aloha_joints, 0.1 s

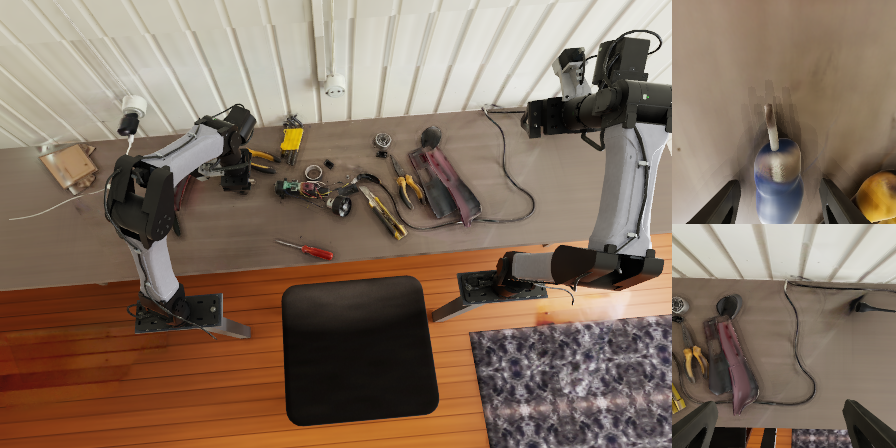R joints -12 76 99 -83 -6 -12, 278 -440 302, 48 1 -88, 2 -100 0, 92. L joints -27 116 82 -56 1 -114, 332 236 16, -1 0 -100, 100 -5 -1, 58. Camera -148 14 1011, 32 -2 -95, -8 -100 -1
[-0.467, 2.027, 1.427, -0.971, 0.012, -1.990, 0.63, -0.215, 1.333, 1.719, -1.457, -0.100, -0.211, 1.00]

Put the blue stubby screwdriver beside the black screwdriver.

[-0.467, 2.027, 1.427, -0.971, 0.012, -1.990, 0.17, -0.215, 1.333, 1.719, -1.457, -0.100, -0.211, 1.00]
